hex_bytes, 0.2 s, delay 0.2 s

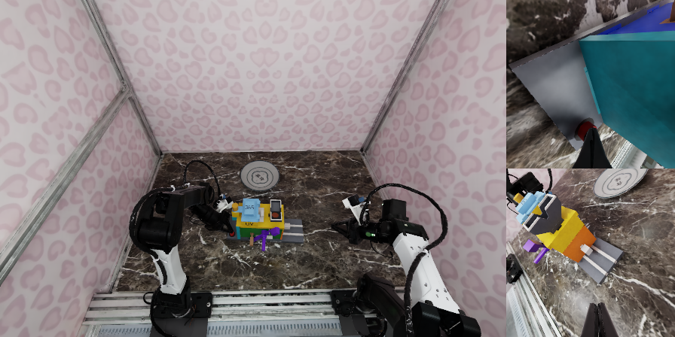R 285 712 351, -73 55 42, 68 46 58, 0. L -96 837 394, 65 73 -21, 69 -68 -24, 0. Camera 874, 0 75 66, 100 0 0

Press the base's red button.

800800800800800800FFF7FB7E980B81A7F17FBFFF
